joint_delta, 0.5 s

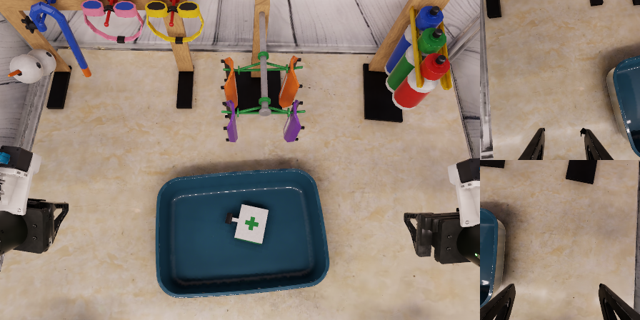R joints -11 61 64 -63 -9 -14, 252 -329 218, 52 6 -85, 10 -100 -1, 87. L joints 8 61 65 -64 9 12, 254 316 219, 50 -9 -86, -12 -99 3, 42. Camera 154 -4 754, 34 1 -94, 2 -100 0

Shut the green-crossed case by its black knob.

R500500500500500500501 L503494500506490492501
